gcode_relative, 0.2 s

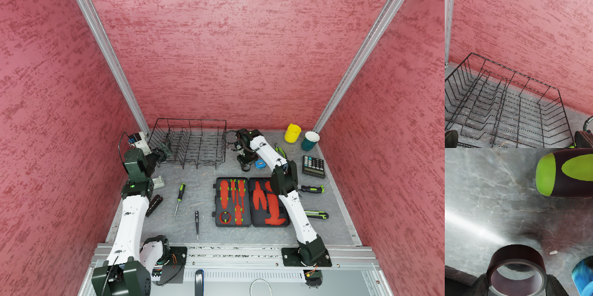R 446 -81 36, -1 0 -100, 51 -86 0, 50. L 368 330 312, 98 -4 -21, 5 -90 43, 99. Camera -113 58 898, 62 0 -78, 1 -100 1

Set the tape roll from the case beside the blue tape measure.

T1 G91 G1 X1.8 Y0.6 Z-5.1 A0.0 B0.0 C0.0 S7.8
